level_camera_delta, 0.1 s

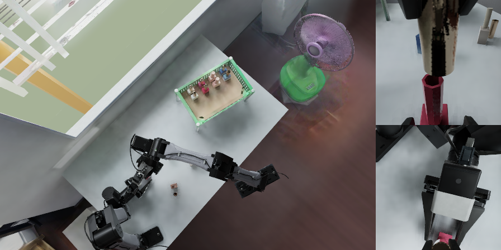R -193 1199 -21, -37 67 -64, -86 2 51, 16. L -201 1299 -32, 71 21 67, 68 -1 -73, 46. Camera 1322, 0 99 17, 100 0 0

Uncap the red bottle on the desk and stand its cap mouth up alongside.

R513477506493514488484 L499496503502500502501
